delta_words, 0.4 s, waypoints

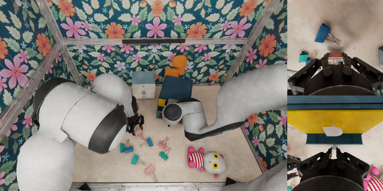R 155 772 465, 13 89 44, 96 0 -29, 14. L -46 857 430, 23 93 -30, 78 0 62, 48. Camera 889, -1 76 65, 100 1 0

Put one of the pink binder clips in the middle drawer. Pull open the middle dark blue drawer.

R left 21 near 70 tipnear 8 tipleft 2 close 14 L left 14 up 50 away 17 tipaway 0 close 40
